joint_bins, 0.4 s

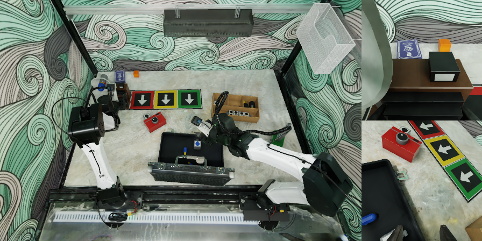R joints 42 75 40 -1 -3 -23, 278 -38 136, 56 58 -59, 82 -50 28, 37. L joints 12 123 53 53 10 4, 530 385 58, 96 2 -28, 2 -100 -1, 69. Camera -136 26 888, 52 2 -85, 1 -100 -2

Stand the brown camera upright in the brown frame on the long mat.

128 128 128 128 128 128 105 128 128 128 128 128 129 254
